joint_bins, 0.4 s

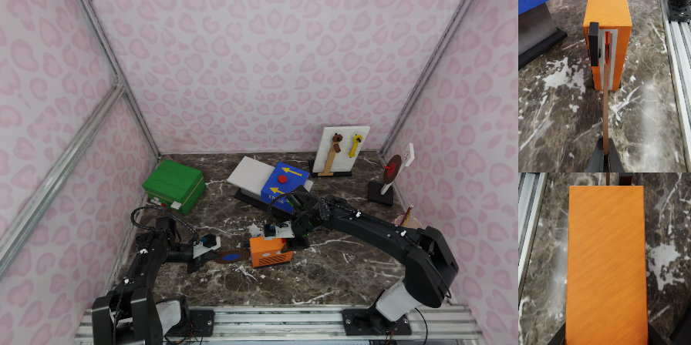R joints 42 93 69 -48 -24 -54, 212 -16 123, -8 49 -87, 99 17 1, 50. L joints 12 67 34 -58 55 93, 177 200 105, 14 -81 -58, -99 -17 -1, 4. Camera -111 64 887, 64 -1 -77, -1 -100 0

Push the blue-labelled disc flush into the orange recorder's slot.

128 128 128 128 128 128 22 120 125 126 138 128 114 0
